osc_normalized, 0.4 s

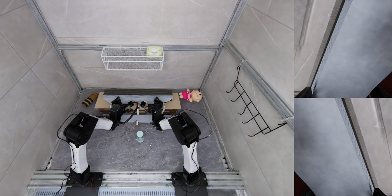R 497 -121 117, 98 0 -21, 19 -38 90, 71. L 501 146 117, 98 0 -21, -20 -39 -90, 72. Camera -125 -53 888, 65 -1 -76, 0 -100 0

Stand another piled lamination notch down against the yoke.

[0.000, 0.002, -0.005, -0.010, 0.006, 0.010, -1.00, -0.002, -0.001, 0.001, 0.020, 0.001, -0.004, -1.00]
